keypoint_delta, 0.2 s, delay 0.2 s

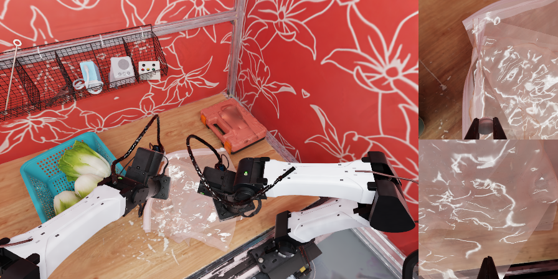R 62 646 294, -8 98 20, 95 1 32, 0. L -154 634 378, 7 81 58, 99 2 -15, 15. Camera 742, 1 75 67, 100 -1 0

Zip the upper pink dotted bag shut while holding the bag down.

R500516499505502491505501491 L507498555485496506514497501
